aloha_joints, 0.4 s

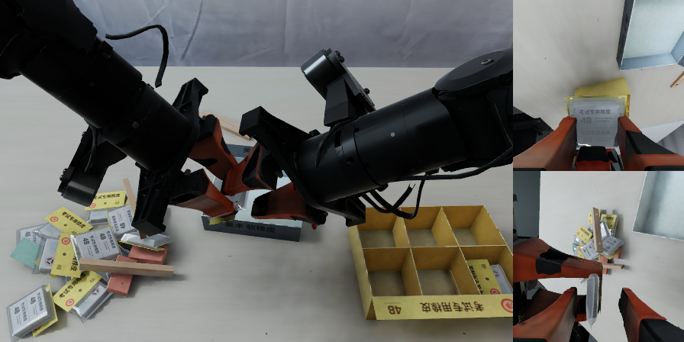R joints 28 95 -51 77 39 -29, 282 2 154, 20 77 -61, 4 -63 -78, 41. L joints -17 98 -68 -45 54 -80, 289 28 151, 3 -61 -79, 98 -14 14, 35. Camera -11 -12 476, 71 2 -71, 2 -100 -1
[-0.300, 1.717, -1.186, -0.777, 0.950, -1.392, 0.35, 0.485, 1.650, -0.897, 1.342, 0.684, -0.510, 0.41]

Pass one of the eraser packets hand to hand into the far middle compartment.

[-0.299, 1.721, -1.192, -0.775, 0.961, -1.392, 0.00, 0.485, 1.650, -0.898, 1.341, 0.685, -0.509, 0.00]
